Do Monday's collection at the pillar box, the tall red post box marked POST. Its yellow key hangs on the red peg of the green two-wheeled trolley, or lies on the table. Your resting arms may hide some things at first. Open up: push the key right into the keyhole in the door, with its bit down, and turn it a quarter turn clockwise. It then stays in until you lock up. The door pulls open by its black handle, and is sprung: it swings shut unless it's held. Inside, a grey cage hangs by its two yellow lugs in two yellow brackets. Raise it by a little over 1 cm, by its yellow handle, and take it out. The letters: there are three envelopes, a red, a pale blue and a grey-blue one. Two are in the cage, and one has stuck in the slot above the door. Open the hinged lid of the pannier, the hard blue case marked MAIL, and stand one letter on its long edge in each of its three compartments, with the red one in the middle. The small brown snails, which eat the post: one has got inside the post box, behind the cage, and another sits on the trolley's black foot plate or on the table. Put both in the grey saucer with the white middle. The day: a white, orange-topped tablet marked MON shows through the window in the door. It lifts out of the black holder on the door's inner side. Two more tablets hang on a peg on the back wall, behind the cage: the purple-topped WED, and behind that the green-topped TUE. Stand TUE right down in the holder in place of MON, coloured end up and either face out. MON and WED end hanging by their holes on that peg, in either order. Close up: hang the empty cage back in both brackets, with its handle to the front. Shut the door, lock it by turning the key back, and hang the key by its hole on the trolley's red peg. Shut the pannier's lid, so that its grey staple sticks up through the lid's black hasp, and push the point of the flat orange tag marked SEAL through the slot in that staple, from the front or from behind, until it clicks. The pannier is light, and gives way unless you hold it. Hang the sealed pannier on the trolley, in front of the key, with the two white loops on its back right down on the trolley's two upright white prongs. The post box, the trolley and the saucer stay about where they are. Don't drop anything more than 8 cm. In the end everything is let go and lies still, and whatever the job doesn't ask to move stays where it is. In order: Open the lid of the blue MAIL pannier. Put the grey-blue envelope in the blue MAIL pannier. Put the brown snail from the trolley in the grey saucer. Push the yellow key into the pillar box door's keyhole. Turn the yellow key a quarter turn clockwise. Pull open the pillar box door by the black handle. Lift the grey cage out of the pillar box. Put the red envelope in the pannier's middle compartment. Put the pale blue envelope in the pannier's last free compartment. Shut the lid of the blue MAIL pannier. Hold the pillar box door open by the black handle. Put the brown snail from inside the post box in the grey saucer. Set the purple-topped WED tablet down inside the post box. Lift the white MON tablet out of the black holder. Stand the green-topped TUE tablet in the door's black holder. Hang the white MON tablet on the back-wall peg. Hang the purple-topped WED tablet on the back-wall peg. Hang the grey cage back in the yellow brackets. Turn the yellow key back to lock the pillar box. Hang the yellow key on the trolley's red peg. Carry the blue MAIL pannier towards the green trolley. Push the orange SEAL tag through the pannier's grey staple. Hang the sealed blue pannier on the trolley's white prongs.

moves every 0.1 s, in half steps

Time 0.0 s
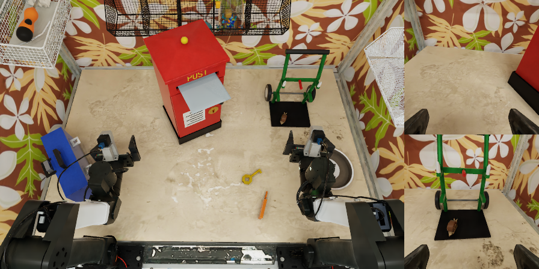C563 R581680344514516598599491487093 L426682340491520598599495510093

L485474541483492495500
L472448581465486491500
L443428579446480485500
L418452541426476483500
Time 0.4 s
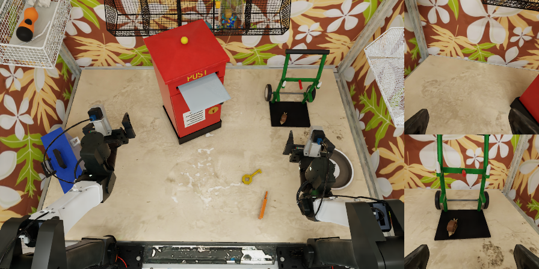C563 R581680344514516598599491487093 L421666355485525596598492517093

L393512472400472479500
L385538434389472473500
L373536403392470470500
L369534385397466467500
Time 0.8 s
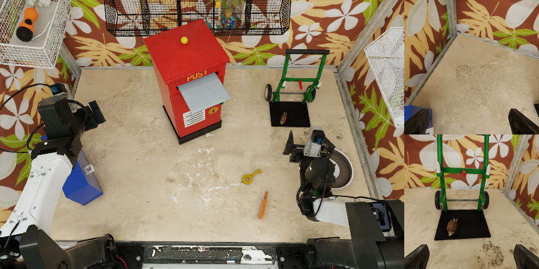C563 R581680344514516598599491487093 L398660352473561574592494539093

L391554375407470468500
L416566376417476469500
L446562393435484473500
L459544411450488478500
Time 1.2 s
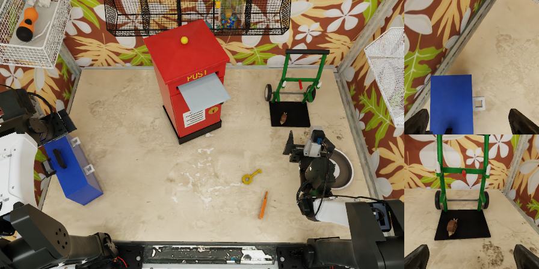C563 R581680344514516598599491487093 L380667337473587542583499556093

L484522445469494486500
L499508470483500493500
L507500485491502495500
L504496493
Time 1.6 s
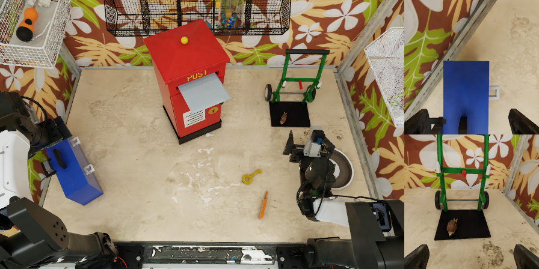C563 R581680344514516598599491487093 L379670331476591533581501558093

L503494497
L502492501
L501492503
L501492503
L499492502
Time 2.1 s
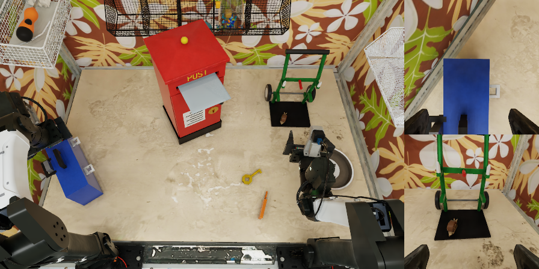C563 R581680344514516598599491487093 L379670331476592532581501558093

L499492502
L499494502
hold
hold
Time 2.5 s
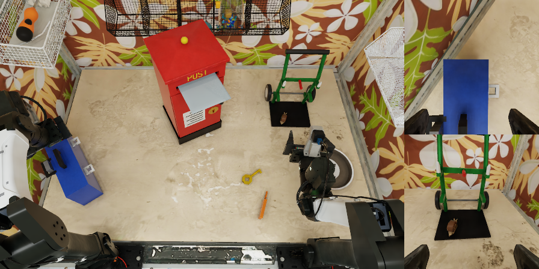C563 R581680344514516598599491487093 L379669331476592532582501558093

hold
hold
hold
hold
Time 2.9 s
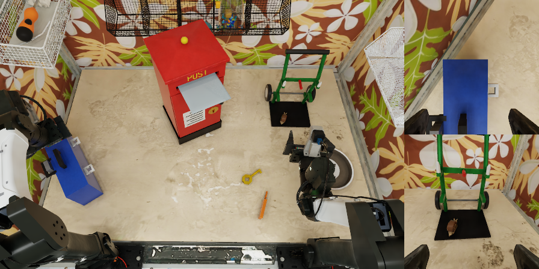C563 R581680344514516598599491487093 L379669331477592532582501557093

hold
L496518501
L491536501
L486552504
L484564503500498500500
L486548506
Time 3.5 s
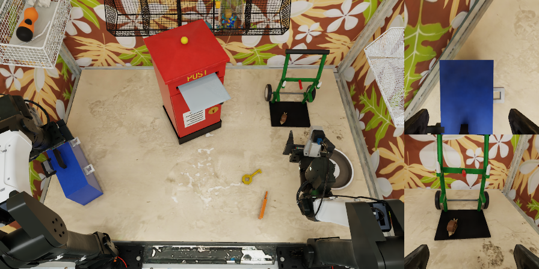C563 R581680344514516598599491487093 L378675331478592531582501557093

L486538510
L485530514505498504500
L488534511
L490530505
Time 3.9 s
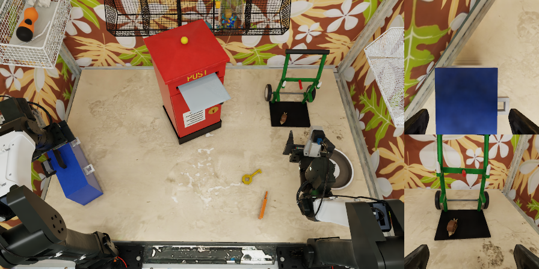C563 R581680344514516598599491487093 L377679333477592532582501557093

L491526503
L491524503
L491528503
L491532501
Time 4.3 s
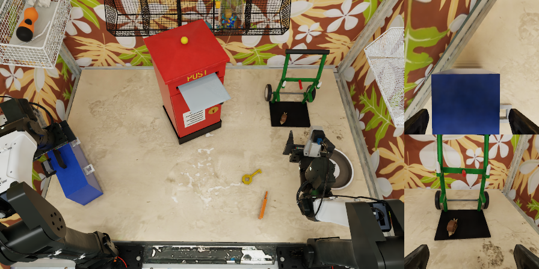C563 R581680344514516598599491487093 L376681335476591533582501557093

L491532501
L494526500
L494520498
L495516496
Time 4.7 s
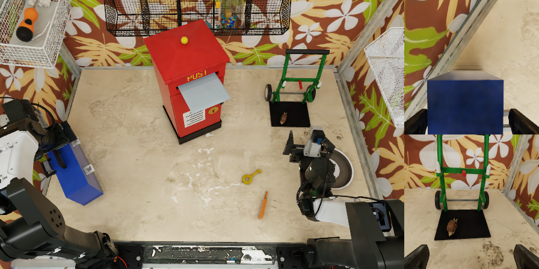C563 R581680344514516598599491487093 L375683336476591533582501557093

L497514495
L498516493
L498516493
L499516491
L499516491
L499516491
L498514493
L498514493
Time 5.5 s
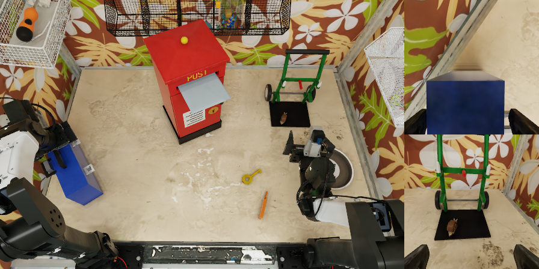C563 R581680344514516598599491487093 L375684336476591533582501557093

L498512493
L497508495
L497508495
L497508495
L497508495
L497508495
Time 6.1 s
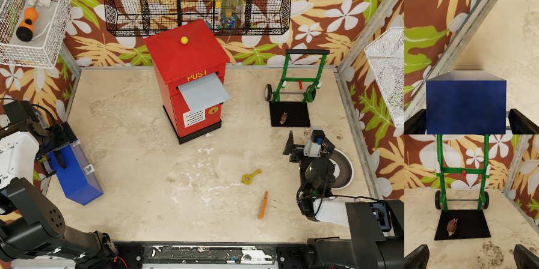C563 R581680344514516598599491487093 L375684335476591533582501557093

L499508496
L499504497
hold
hold
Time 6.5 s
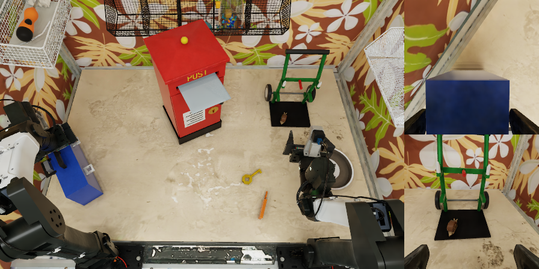C563 R581680344514516598599491487093 L375685335476592533582501558093

hold
L500500500500500500460
L500500500500500500460
L501502498500500500460
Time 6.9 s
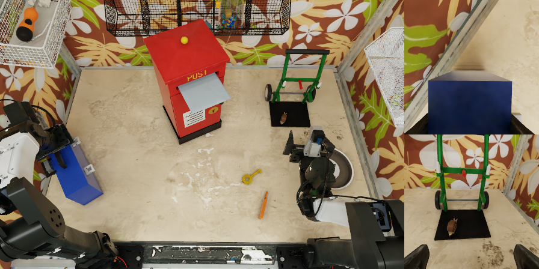C563 R581680344514516598599491487093 L375685335476591533582501558072

L503502499498500499460
L503500499500500500460
L503500499500500500460
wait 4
L503484499
L503466499
L505460497500490500490
